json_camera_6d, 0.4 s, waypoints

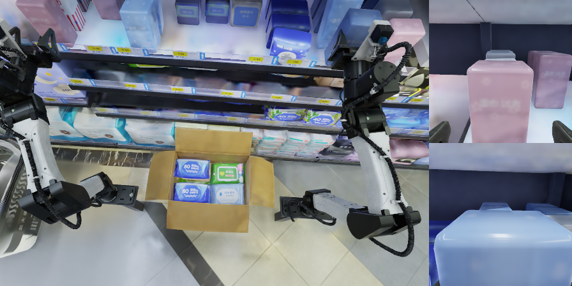R 376 -287 609, 12 -97 22, 99 11 -7, 72. L -498 -304 631, 7 -97 22, 100 7 -3, 93. Camera 966, 2 -39 -92
{"right": {"position": [0.376, -0.287, 0.609], "rotation": [-0.040, -0.223, -0.974, 0.992, 0.109, -0.066], "gripper": 0.072}, "left": {"position": [-0.498, -0.304, 0.631], "rotation": [-0.011, -0.221, -0.975, 0.998, 0.065, -0.026], "gripper": 0.093}}

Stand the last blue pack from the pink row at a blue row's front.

{"right": {"position": [0.375, -0.314, 0.608], "rotation": [-0.011, -0.144, -0.990, 0.997, 0.079, -0.022], "gripper": 0.062}, "left": {"position": [-0.498, -0.304, 0.630], "rotation": [-0.011, -0.220, -0.976, 0.998, 0.065, -0.026], "gripper": 0.094}}
